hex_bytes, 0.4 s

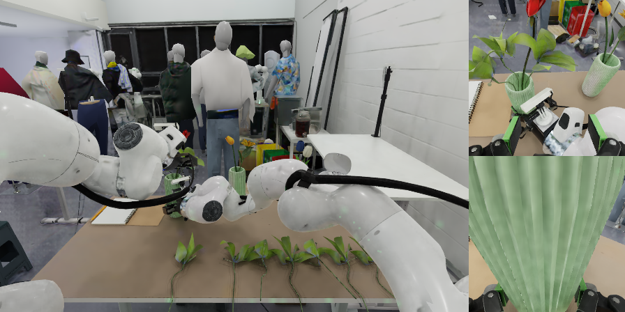R -264 562 982, -55 35 75, 81 0 59, 73. L -193 338 846, 14 55 82, 99 -12 -9, 83. Camera 606, 0 33 94, 100 1 0

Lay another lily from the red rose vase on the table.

8008008008008008009BD9288009208CC9C388B000
